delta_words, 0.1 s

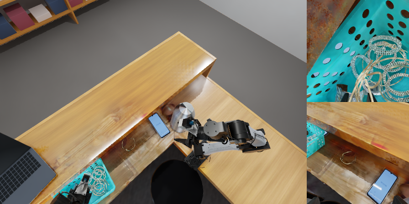R 115 706 208, -83 52 23, 27 1 96, 79. L -367 949 -13, -17 79 59, 92 35 -20, 22. Camera 1092, 0 89 45, 100 0 0

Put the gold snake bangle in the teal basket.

R right 0 tipaway 0 open 1 L right 4 down 30 away 18 tipaway 2 cw 8 close 5
